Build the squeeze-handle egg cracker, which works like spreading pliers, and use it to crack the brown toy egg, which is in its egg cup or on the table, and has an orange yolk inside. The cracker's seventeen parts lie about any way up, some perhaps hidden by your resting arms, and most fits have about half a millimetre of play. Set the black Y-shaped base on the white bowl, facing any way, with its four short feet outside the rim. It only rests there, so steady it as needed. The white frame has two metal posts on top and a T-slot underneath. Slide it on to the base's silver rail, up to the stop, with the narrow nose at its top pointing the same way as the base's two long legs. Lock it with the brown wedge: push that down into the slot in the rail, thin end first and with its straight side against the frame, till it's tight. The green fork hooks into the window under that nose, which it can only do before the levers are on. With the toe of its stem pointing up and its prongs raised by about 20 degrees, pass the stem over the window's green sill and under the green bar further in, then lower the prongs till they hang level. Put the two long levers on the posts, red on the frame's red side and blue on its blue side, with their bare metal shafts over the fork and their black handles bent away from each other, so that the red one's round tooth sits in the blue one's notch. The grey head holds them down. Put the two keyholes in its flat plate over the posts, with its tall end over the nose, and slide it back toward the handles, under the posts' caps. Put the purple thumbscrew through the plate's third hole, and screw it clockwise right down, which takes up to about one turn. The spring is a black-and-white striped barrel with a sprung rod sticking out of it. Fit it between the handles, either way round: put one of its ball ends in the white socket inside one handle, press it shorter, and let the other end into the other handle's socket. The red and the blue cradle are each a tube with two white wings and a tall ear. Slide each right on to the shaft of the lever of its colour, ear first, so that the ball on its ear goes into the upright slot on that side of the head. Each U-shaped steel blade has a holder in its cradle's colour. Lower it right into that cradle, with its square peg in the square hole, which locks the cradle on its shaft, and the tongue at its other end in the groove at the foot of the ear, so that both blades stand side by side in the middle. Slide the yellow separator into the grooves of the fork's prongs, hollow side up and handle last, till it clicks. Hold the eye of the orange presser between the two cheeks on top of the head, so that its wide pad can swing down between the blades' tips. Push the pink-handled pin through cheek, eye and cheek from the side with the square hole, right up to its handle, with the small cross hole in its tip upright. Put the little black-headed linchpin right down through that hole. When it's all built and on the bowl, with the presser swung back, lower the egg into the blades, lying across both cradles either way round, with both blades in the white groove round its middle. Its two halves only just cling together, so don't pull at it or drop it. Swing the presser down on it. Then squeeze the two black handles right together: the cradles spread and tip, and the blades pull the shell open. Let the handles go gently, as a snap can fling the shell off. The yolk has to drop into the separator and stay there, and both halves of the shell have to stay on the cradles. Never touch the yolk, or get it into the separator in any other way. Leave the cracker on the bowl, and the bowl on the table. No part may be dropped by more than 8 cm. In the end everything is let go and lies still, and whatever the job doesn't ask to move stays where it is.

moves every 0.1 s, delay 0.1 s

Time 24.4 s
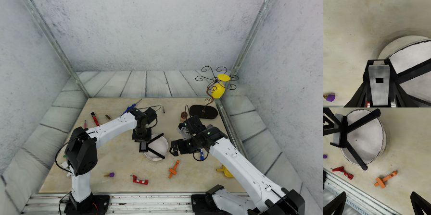C548 R519658321457588519588537531098 L470675339503600502600497499036

L490460503501499500519
L478461503499497501519
L451471508497493502510
L432475513497489502500
L418477512498487501500
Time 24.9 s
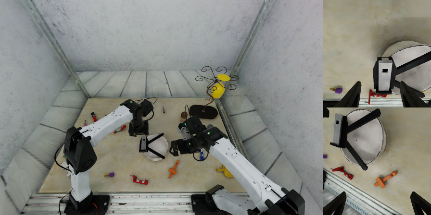C548 R519658321457588519588537531098 L464665345504600502600496505054

L413477508500487501500
L413480498499488501500
L415483493499488501500
L416486485499488501500
L417487478499488500500
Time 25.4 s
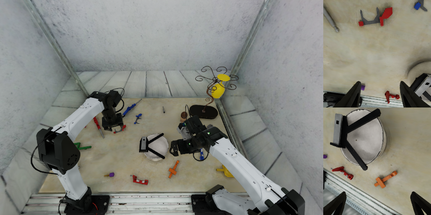C548 R519658321457588519588537531098 L428659351503600502595497530054

L420487469499488500500
L423486464500488500500
L428488456500488500500
L431489450499487500500
L438491441499487500500
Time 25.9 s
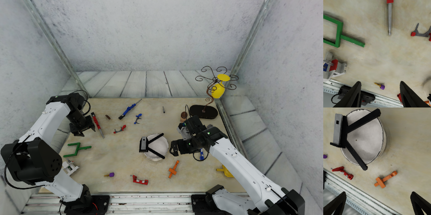C548 R519658321457588519588537531098 L393656340502600501585497552054

L443493436499486499500
L454496431499486499500
L461498431499485499500
L477508446499491499500
L489517461500496500500
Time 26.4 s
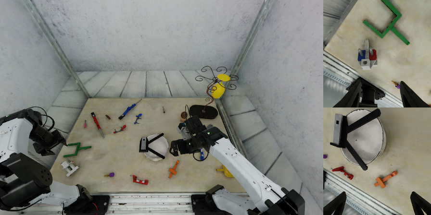C548 R519658321457588519588537531098 L369655316503600501567497574054

L499515480
L501507493501503502500
L499499500503503503500
L500497500502502502500
L501497499
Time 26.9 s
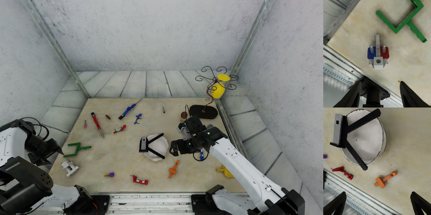C548 R519658321457588519588537531098 L367660309505600500566497575054

L502497498
L502497498
L501497498
L502497498
L502497497
L501497497
L502497497
L502497498
L502497498
L502497498
L502497498
L502497498
L502497498
L502498498
L502499498
